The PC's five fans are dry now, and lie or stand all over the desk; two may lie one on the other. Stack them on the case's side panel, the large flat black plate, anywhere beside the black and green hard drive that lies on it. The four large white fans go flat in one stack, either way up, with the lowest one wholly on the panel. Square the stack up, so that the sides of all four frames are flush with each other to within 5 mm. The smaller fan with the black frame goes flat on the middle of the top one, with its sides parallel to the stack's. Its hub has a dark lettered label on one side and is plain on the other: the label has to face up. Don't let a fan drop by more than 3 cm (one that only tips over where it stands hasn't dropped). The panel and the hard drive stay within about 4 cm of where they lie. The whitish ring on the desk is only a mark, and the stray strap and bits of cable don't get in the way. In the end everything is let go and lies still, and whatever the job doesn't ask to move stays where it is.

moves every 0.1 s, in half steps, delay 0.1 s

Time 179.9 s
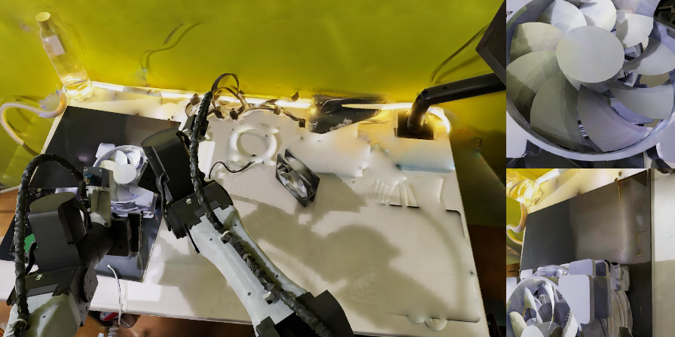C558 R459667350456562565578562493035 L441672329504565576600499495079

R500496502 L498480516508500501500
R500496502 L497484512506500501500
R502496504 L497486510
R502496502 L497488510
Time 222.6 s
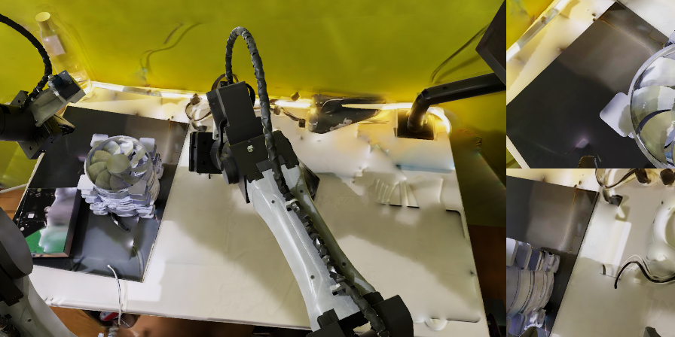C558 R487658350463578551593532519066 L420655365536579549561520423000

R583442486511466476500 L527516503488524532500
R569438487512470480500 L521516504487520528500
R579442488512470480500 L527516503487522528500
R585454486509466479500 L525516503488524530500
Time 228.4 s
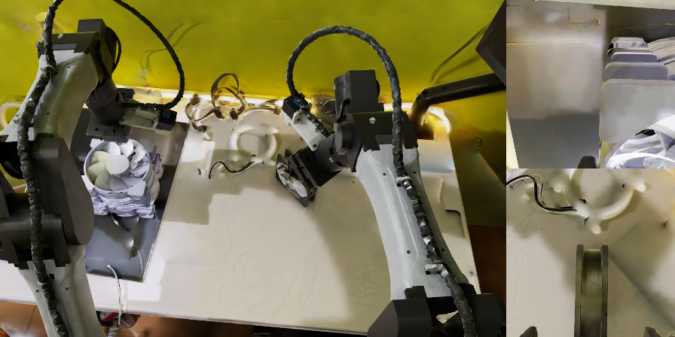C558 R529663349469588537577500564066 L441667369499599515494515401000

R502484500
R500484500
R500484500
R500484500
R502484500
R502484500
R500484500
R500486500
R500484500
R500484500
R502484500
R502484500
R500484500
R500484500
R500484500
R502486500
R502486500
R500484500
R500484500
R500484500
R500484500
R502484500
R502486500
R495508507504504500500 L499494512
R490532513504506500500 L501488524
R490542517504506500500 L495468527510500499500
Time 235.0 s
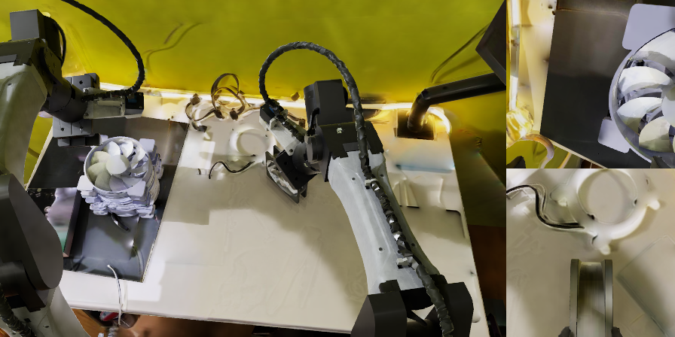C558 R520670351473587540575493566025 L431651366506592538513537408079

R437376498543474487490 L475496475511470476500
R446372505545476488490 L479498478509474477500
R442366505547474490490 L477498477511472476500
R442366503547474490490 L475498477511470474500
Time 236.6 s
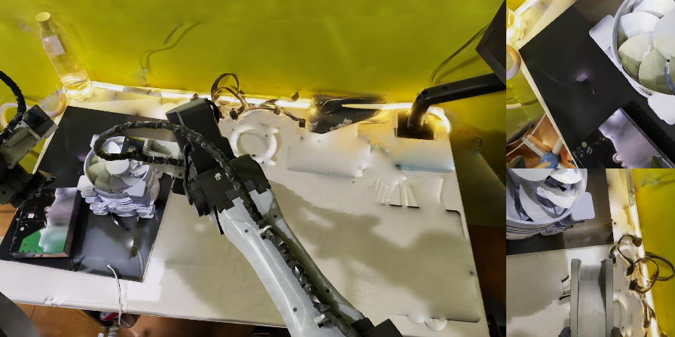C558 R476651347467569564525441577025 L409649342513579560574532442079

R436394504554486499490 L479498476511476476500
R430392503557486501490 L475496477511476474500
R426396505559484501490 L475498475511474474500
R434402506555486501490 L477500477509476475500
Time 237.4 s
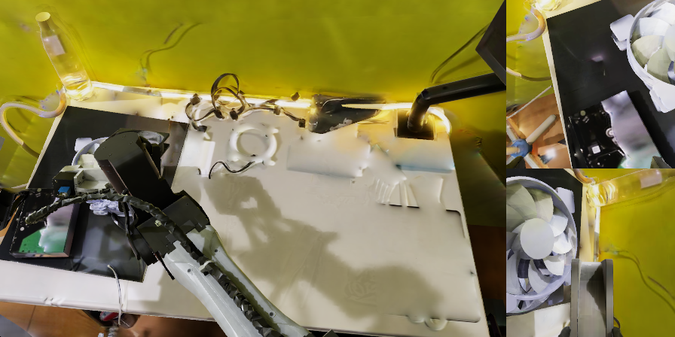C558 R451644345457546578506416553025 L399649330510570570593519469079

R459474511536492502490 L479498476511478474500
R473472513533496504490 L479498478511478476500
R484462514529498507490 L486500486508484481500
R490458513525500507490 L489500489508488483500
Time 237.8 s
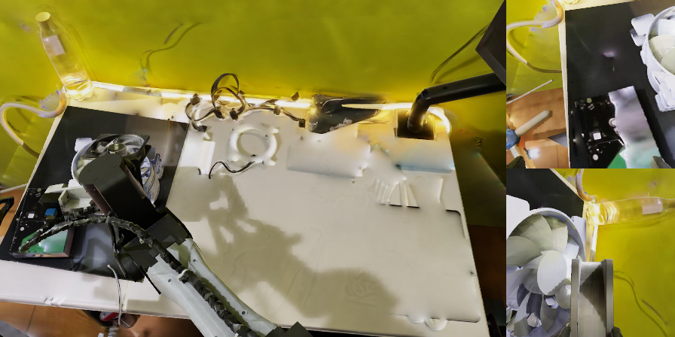C558 R443650344454540579499411545025 L394649325507566575598510482079

R493456511521500509490 L489500491506490485500
R497460510517502510490 L489502489506490485500
R499466508515502508490 L491504491504490485500
R499468508513502508490 L493504493504490487500
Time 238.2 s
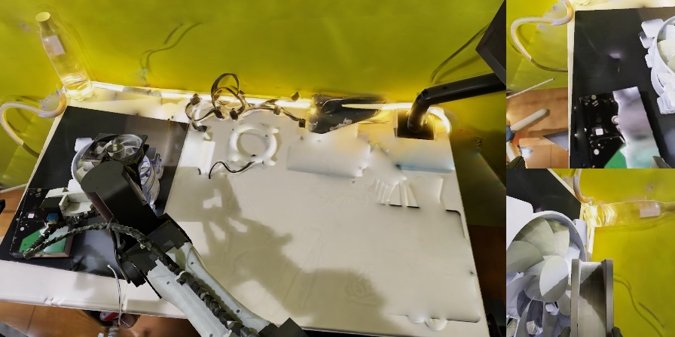C558 R442651345453536581499409541025 L392648322505564577599505488079

R499472506513500506490 L493504493504490487500
R499478506511500507490 L493504491504490487500
R499478506511500505490 L493504495505494489500
R499476506509502505490 L498504500505496491500
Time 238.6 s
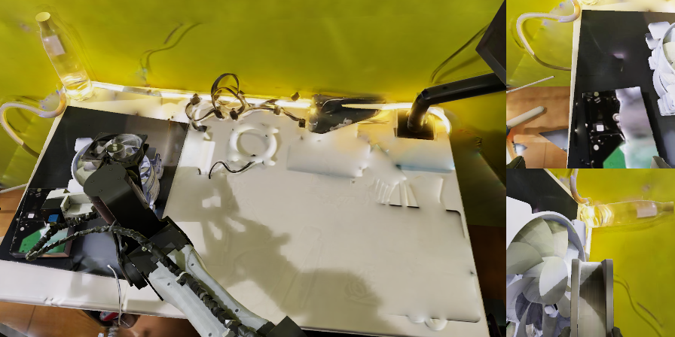C558 R442651345453534581501408539025 L391648320504563578600501494079

R500476504508502503490 L500504504503500494500
R500476504506502503490 L502506504501500494500
R500476504506500503490 L500504504
R500476504506500503490 L500504504
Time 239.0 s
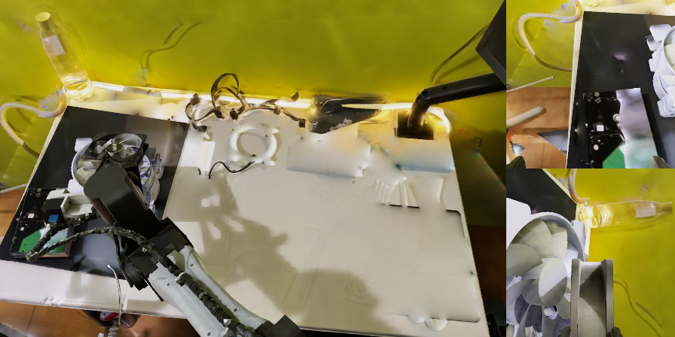C558 R442652345453533582501408538025 L390648320504562578600500495079

R500476504506500503490 L500504502
R500474504506500503490 L500504504
R500474504506500503490 L500504504
R502476504506500503490 L500504504
R500474504506500503490 L500504504
R500474504506500503490 L500504504
R500474504506500503490 L500504502
R500474504506500503490 L500506502
R502474504506500503490 L498506502
R500474504506500503490 L498506502
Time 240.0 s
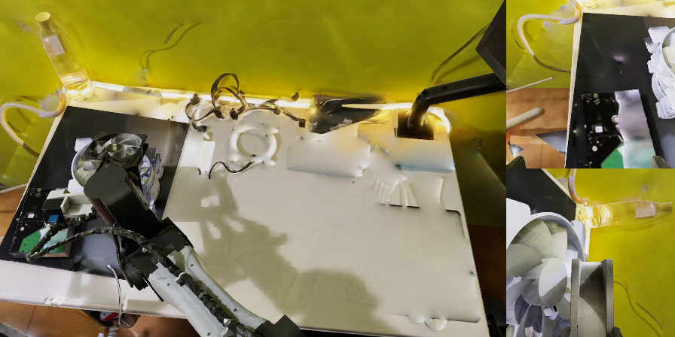C558 R442652345453533582501408538025 L391648320504562579600499495079

R500474504506500503490 L498506502
R500474504506500503490 L498506502
R502474504506500503490 L498506502
R502474504506500503490 L498506500
R502476504506500503490 L498504500
R500474504506500503490
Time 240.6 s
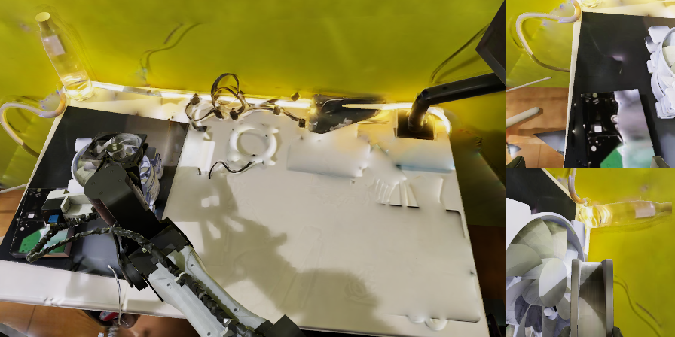C558 R442652345453533582501407538025 L391649320505562579600498495079

R500474504506500503490
R500474504504500503490
R502474504504500503490
R500474504504500503490
R500464504504500503490
R500452504504500503490
R490452501506492503490
R480452498506484503490
R473456497507480505490
R471460497507478505490
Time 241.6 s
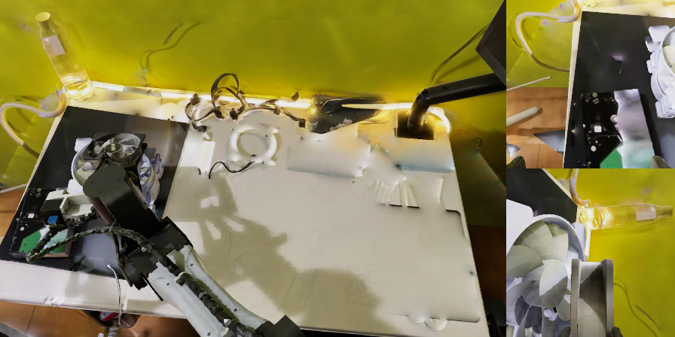C558 R441651345451534581499408538025 L391649320505562578600498495079

R473462497507480505490
R480462498507484505490
R486468500507488505490
R492474503507492505490
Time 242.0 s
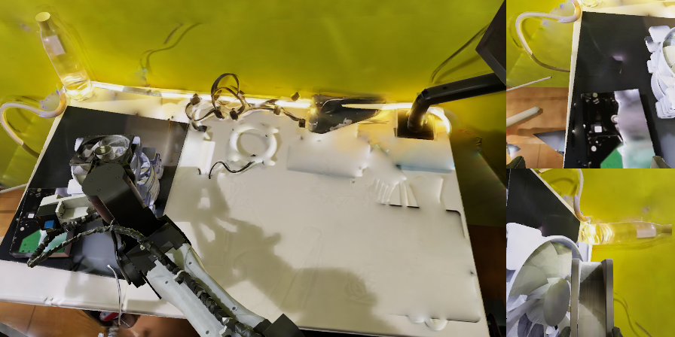C558 R438652344445533577496407538025 L390649320505562579600498495079

R492480503507494505490
R494480503505496505490
R494480503505496505490
R497480504505496505490
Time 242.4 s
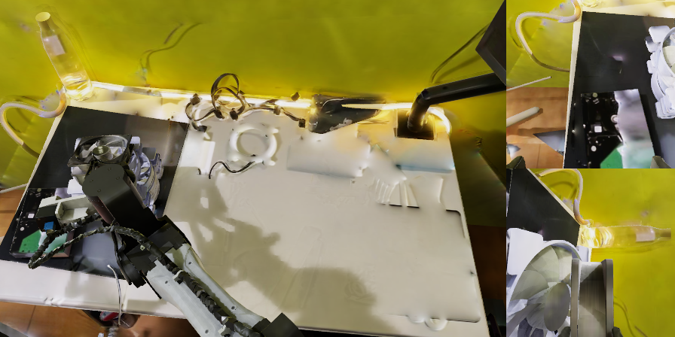C558 R437652344444533576496407537025 L391649320505562578600498495079

R499480504505496505490
R499478504505496505490
R498478502504496503490
R498478502504496503490
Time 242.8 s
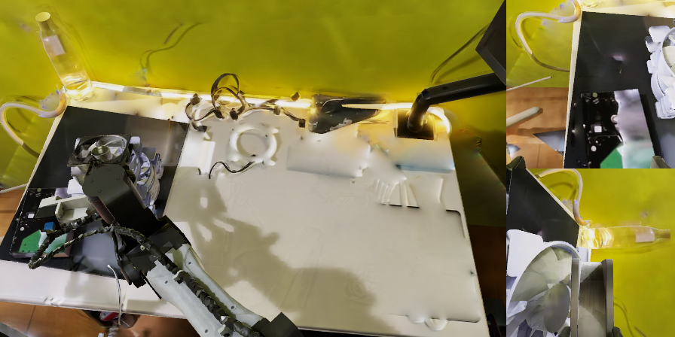C558 R437652344444532576496407537025 L391649320505562578600498495079

R498480502504496503490
R498478502502496504490
R498478502503496506490
R498478502503496506490
R496478500503496506490
R498480502502498504490
R498478502502498504490
R499478504502498504490
R500478504502498504490
R500480504502498504490
R500480504502498504490
R498478502502498504490
R498478502502498504490
R500480504502498504490
R500480504
R500478504502498504490
R500478504502498504490
R500478504502498504490
R500478504502498504490
R500482502502498504490
R498484500502498504490
R498484500502498504527
R498484500502498504527
R498484500502498504523
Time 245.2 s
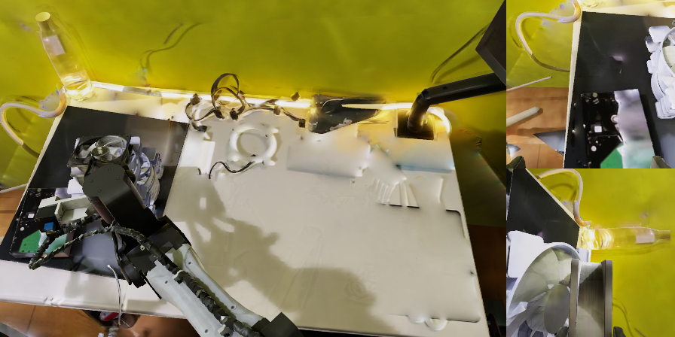C558 R436652344443532576496407537039 L391649320505562579600498495079

R498484500
R498484500
R500484502
R500486502488500501500
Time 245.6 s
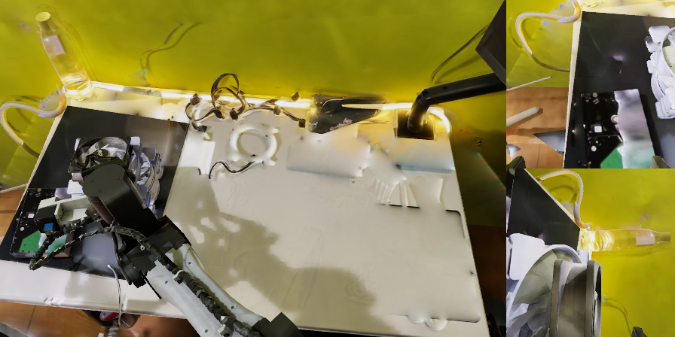C558 R436652343442532575496407537051 L391649320505562579600498495079

R500486504472500499500
R502486498457500497500
R507498491449502494500
R516524470455502491500
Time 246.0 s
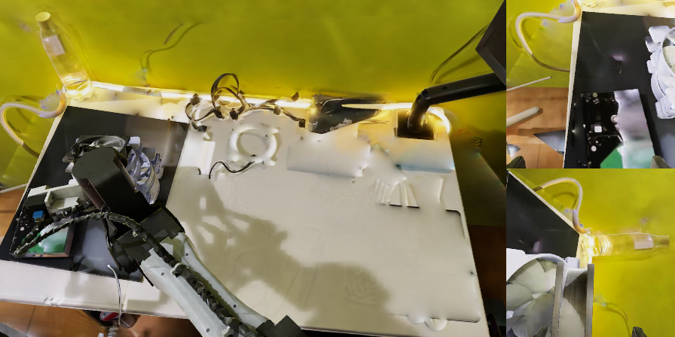C558 R434646344441537572498410544051 L391649320505562579600498495079

R520546453465502490500
R523554439472502489500
R522518435483502492500
R516440434495504505537
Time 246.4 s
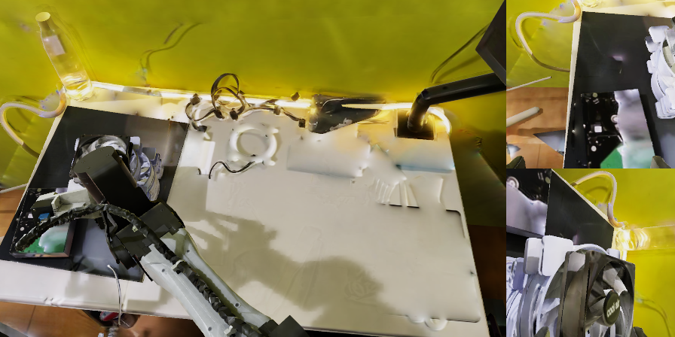C558 R437657339445553564493420560051 L391649320505562579600498495079

R510386430501506512537
R509378440504508514519
R514408470495518521500
R524456495481528525500
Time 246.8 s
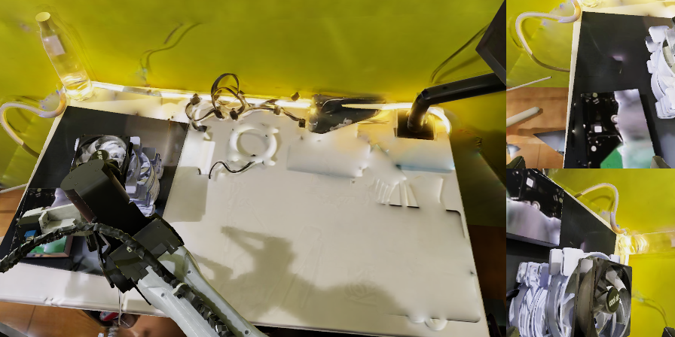C558 R437647330442551563497421561088 L391649320505562579600498495079

R530494512471534528500
R528504515467536530500
R531504520466538532500
R533506524466540532500
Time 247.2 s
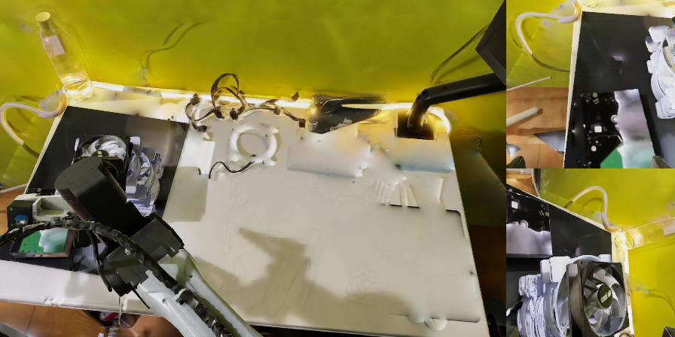C558 R438644330442550565515429568088 L391649320505562579600498495079

R531508526466540534500
R529508527466540534500
R527510527466540534500
R525510527466540534500
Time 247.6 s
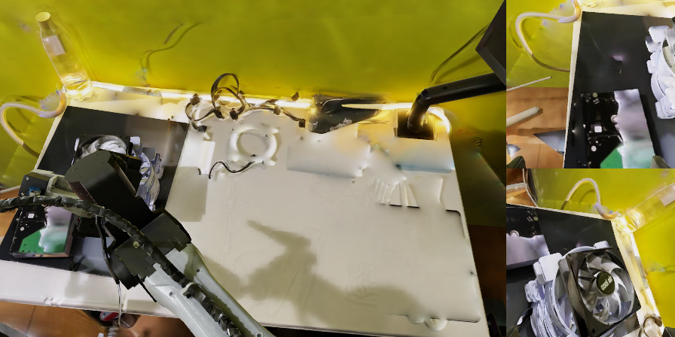C558 R441645332444550566538445574088 L391649320505562579600498495079

R526510529466540534500
R526508529466540534500
R526508529466540534500
R528508529466540534500
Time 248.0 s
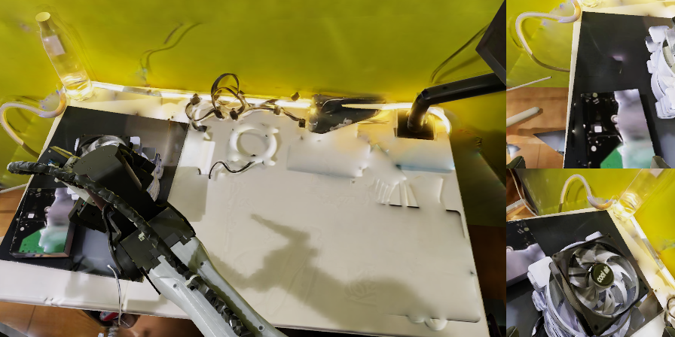C558 R443646335447551567558465573088 L391649320505562579600498495079

R528510529466540534500
R528512529466540532500
R528512529466540532500
R527512527466540532500
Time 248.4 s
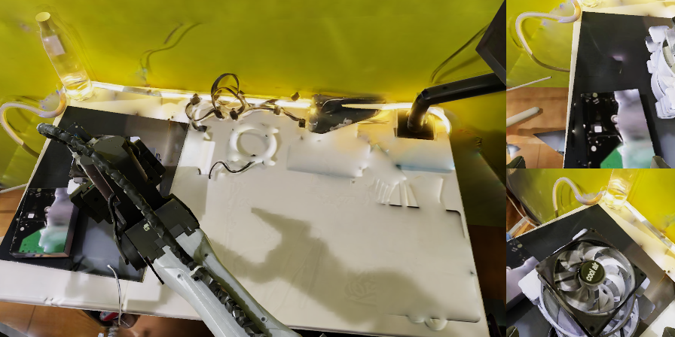C558 R445647338448552568574487566088 L391649320505562579600498495079

R527512523467538530500 L506510530500508500500
R527512523469536528500 L513518557500516500500
R525512521473532524500 L515524575500522502500
R525512521474530521500 L514524583502524504500
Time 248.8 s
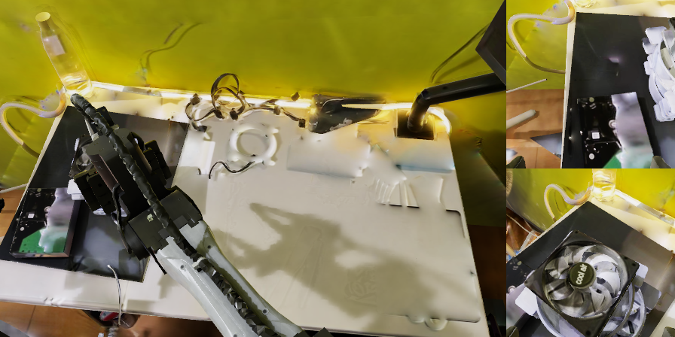C558 R447648341450554568584509554088 L392651325510562578599497490079

R525512519474530521500 L510522583502522504500
R522512517476528521500 L508520580503520506500
R525512519476528521500 L510520583502522504500
R523512519476528521500 L512522583502522504500
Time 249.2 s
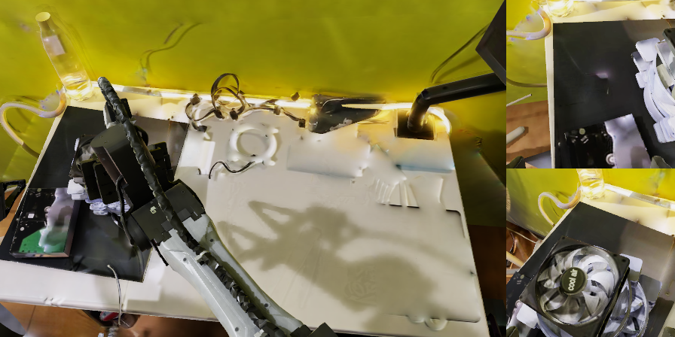C558 R448648343452556568587525542088 L395656338521562576597496476079

R523510519476528519500 L512522581502524504500
R522510517474528521500 L516524581502524504500
R522512517474528521500 L518524580502526504500
R522514515476526519500 L519522576502524502500
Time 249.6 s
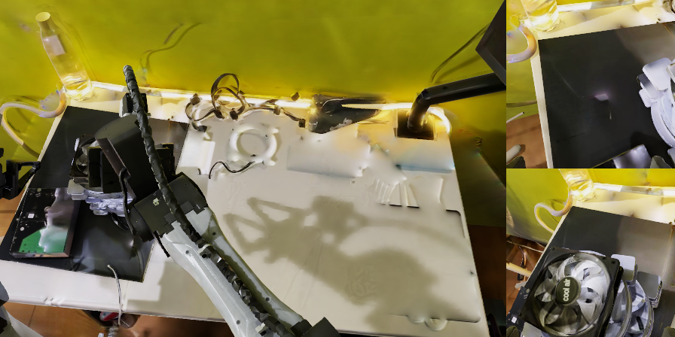C558 R449649345453557568588539529088 L397660352529562573593497465079

R520514512481520512500 L518516550502518502500
R519516510481518512500 L521518538500514500500
R517514508483516512500 L522518532500514498500
R515510510483516512500 L521520536500514498500
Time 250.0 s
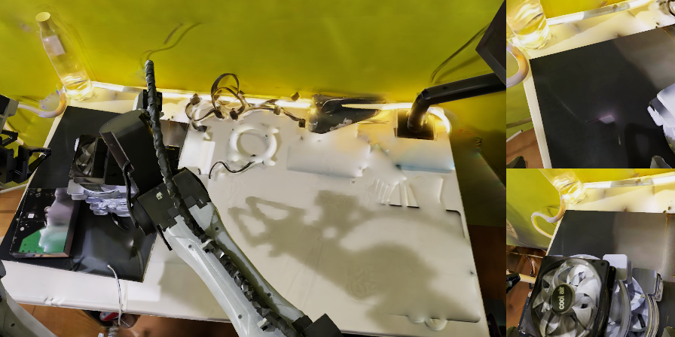C558 R451649346454558567586548517088 L398662361535562571590500456079

R515510510485516510500 L522522532498512498500
R515510508487514508500 L519520524498510498500
R515512506489512505500 L516516518498508498500
R515512508487514508500 L518516512498506498500
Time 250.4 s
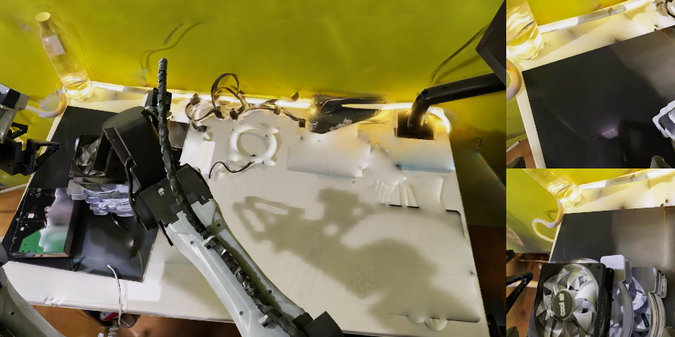C558 R451650347454559567583554509088 L400664366538562569587500451079

R516510512483516510500 L521518505
R518510512481518512500 L523520503
R520512512481518512500 L524524501
R519516506485514508500 L520526500
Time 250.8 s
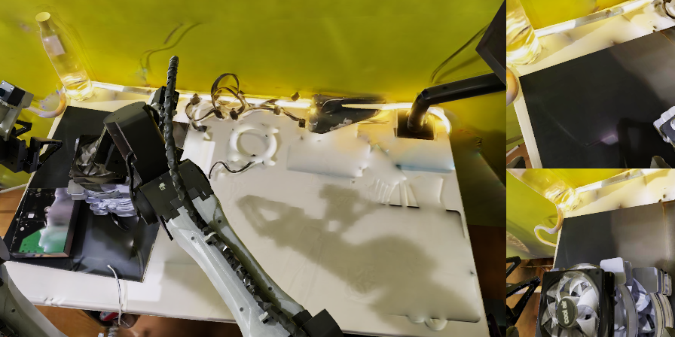C558 R451649349454559566580560501088 L402665367539562568586501450079

R514516502488510503500 L516522498
R512514501492506499500 L510514501
R510512501494504499500 L510512499
R510512501496504497500 L510514499
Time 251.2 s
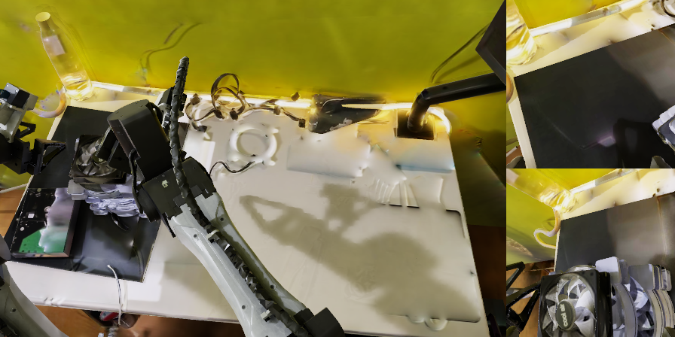C558 R452650349454560566577563496088 L403666367540562568586501449079

R510510503 L510514499
R510510503 L512514499
R510510503 L512514499
R510510503 L512514499
R510510503 L512514497
R510510503 L512514497
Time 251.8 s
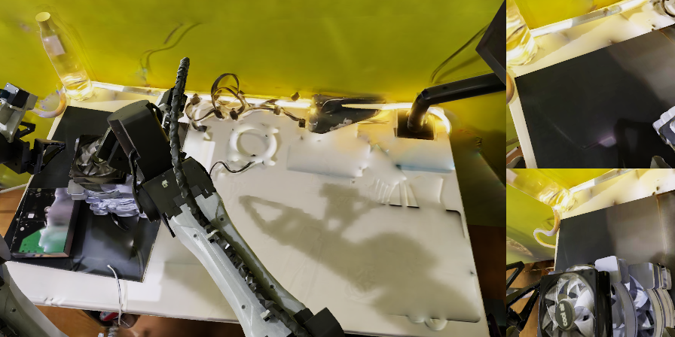C558 R452650349454560565577564495088 L403666367540562568586501449079

R510508503 L510512497
R510508503 L508510499
R510506503 L508510499
R510504503 L506508499
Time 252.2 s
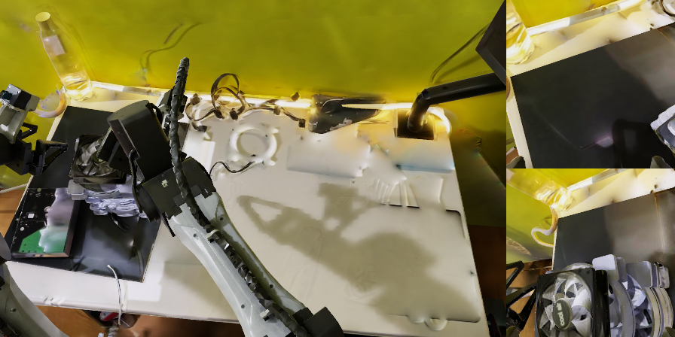C558 R452651349455561565577563494088 L403667367540562568586500449079

R508502503 L504506500
R508502503 L504506498
R508502503 L504506498
R508502503 L504506498
R508502503 L504506500
R508502503 L504506500
R506502503 L502504500
R506500503 L502504500
R506500503 L502504500
R506500503 L502504500
R506500503 L512506499
R506502503 L522506499
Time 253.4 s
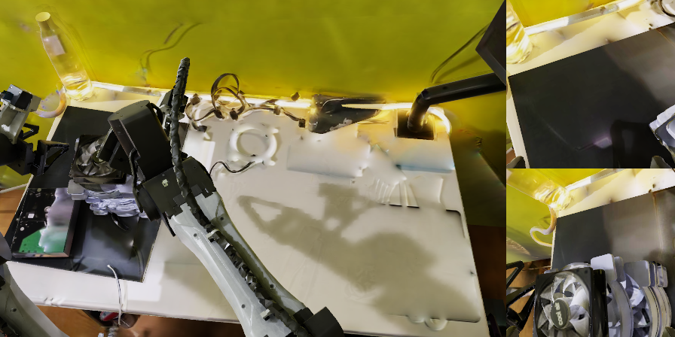C558 R453651349455562565578563494088 L404667367540562567586499449079

R506502503 L522504499
R506502503 L516492502
R506500503 L508482503504498503500
R506502503 L508480503505498505500
